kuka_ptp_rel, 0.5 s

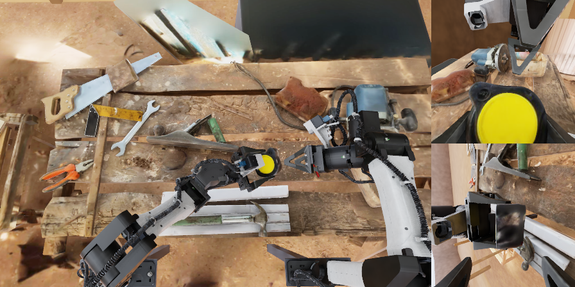R joints -5 97 86 -80 -53 -12, 310 -199 230, 5 80 -60, 14 -60 -79, 76. L joints -46 113 58 47 28 3, 313 -130 183, 26 -96 -11, -96 -27 1, 75. Camera 161 16 924, 28 0 -96, -1 -100 0

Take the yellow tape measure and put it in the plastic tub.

R: PTP_REL {A1 6.86, A2 -0.44, A3 -8.15, A4 15.08, A5 -0.87, A6 9.95}
R: GRIP(75.0)
L: GRIP(33.8)
